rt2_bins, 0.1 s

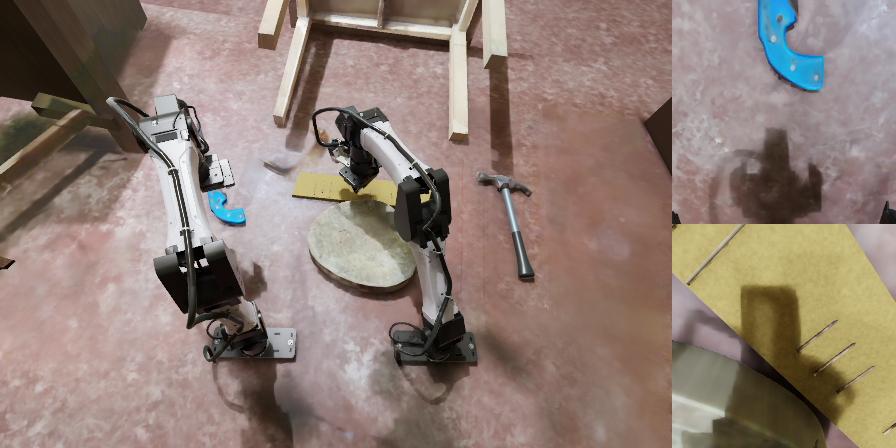R 412 -36 89, 1 -4 -100, 70 -71 3, 21. L 287 325 243, 21 9 -97, 34 -94 -1, 90. Camera -162 40 915, 48 -1 -88, 2 -100 2

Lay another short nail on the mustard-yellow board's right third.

0 120 127 130 127 130 143 198 128 128 128 128 128 128 1
